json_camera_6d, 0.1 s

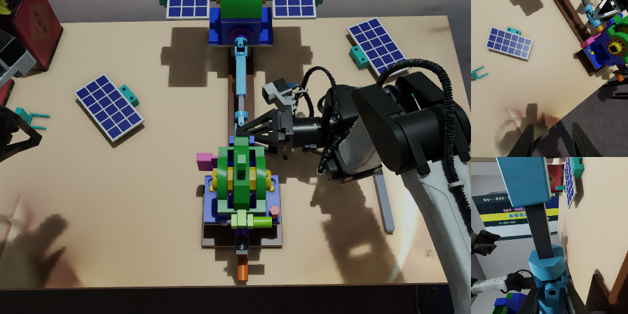R 14 -40 854, -100 3 4, 5 42 90, 24. L -285 -34 620, 38 10 92, 81 44 -38, 39. Camera 856, -1 -41 -91
{"right": {"position": [0.014, -0.040, 0.854], "rotation": [-0.012, -0.905, 0.426, 0.051, 0.425, 0.904], "gripper": 0.024}, "left": {"position": [-0.285, -0.034, 0.620], "rotation": [0.443, -0.892, -0.088, 0.812, 0.441, -0.383], "gripper": 0.039}}

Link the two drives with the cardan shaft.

{"right": {"position": [0.012, -0.022, 0.852], "rotation": [-0.052, -0.898, 0.436, 0.052, 0.434, 0.900], "gripper": 0.000}, "left": {"position": [-0.285, -0.034, 0.620], "rotation": [0.443, -0.892, -0.087, 0.812, 0.441, -0.384], "gripper": 0.040}}
